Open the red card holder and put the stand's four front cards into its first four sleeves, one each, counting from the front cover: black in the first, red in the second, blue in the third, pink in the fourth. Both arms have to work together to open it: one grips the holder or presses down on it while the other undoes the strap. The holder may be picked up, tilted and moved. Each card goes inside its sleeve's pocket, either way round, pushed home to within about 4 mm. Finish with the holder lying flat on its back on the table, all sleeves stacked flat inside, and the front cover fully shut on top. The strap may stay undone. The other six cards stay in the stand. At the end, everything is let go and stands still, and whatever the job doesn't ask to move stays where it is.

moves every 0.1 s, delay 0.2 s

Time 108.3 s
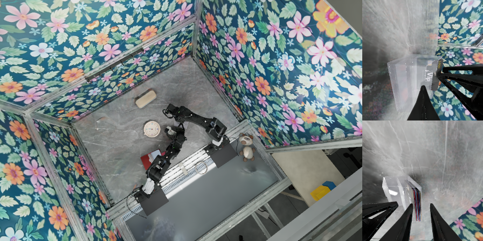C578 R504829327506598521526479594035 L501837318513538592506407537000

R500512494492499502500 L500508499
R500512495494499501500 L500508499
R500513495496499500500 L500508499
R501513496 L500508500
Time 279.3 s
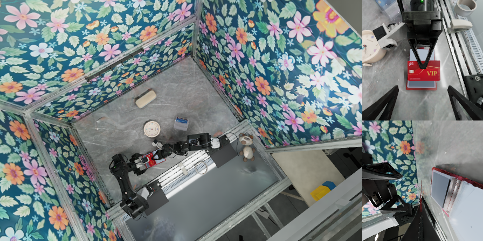C578 R451828249414528457527596509000 L439823246558577527541501409095

R492483499500501510500
R492483499500501510500
R492483499500501510500
R492483499500501510500
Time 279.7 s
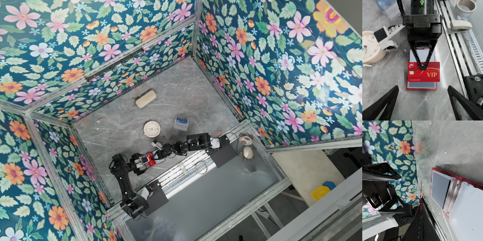C578 R451828249414528457527596509000 L440823246558577527541501409095

R494483499500500509500
R495485500500500508500
R497488500500500506500
R498493500500500504500
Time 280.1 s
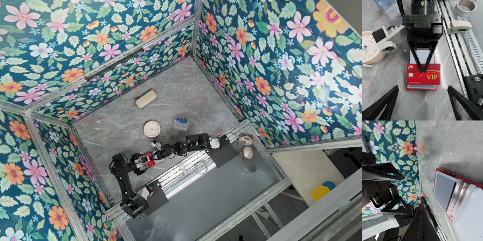C578 R449827249413524457522597508000 L440823246558577527541501409095

R499497500
hold
R501502500
R501502500
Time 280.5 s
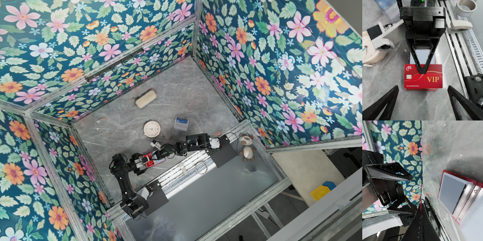C578 R449824249412519457518598508000 L440823246558577527541501409095

R501502500
R501502500
R501502500
R501502500
R501502500
R501502500
R501502500 L500504500
R501502500 L501507500501500500500
R501502500 L501510499
R501502500 L502512498501499500500
R501502500 L503511497
R501502500 L503510498
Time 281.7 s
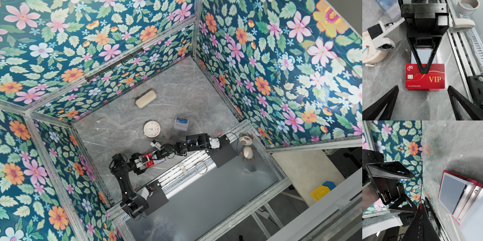C578 R449824249412519457517598508000 L439824247557577529541503409095

R500502500 L503508499
R501502500 L503509499
L503507498
L503506498
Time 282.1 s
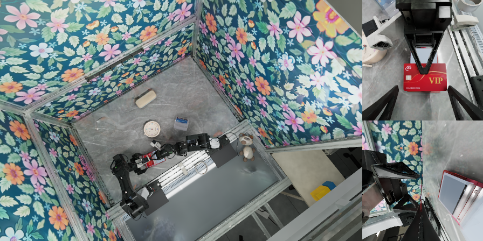C578 R449824249412519457517598508000 L439827247557577529541505409095

L503504497
L503504497
L503504497
L502504497
